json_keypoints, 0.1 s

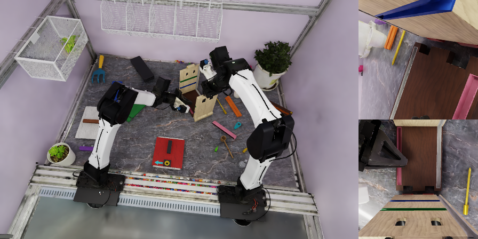R 386 -125 211, 32 20 -92, 53 -85 0, 40. L 438 -47 41, 16 -89 -42, -54 28 -79, 0. Camera -160 -30 888, 50 3 -87, 10 -100 2
{"right": {"points": [347.0, -148.8, 322.4, 370.2, -99.4, 211.4, 401.8, -150.3, 211.6]}, "left": {"points": [418.5, 60.3, 91.5, 432.5, -44.0, 33.0, 443.4, -49.6, 48.9]}}

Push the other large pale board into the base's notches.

{"right": {"points": [346.9, -148.6, 322.4, 380.7, -116.3, 211.4, 391.2, -133.3, 211.5]}, "left": {"points": [414.6, 54.5, 85.5, 424.6, -50.1, 26.7, 435.5, -55.9, 42.4]}}
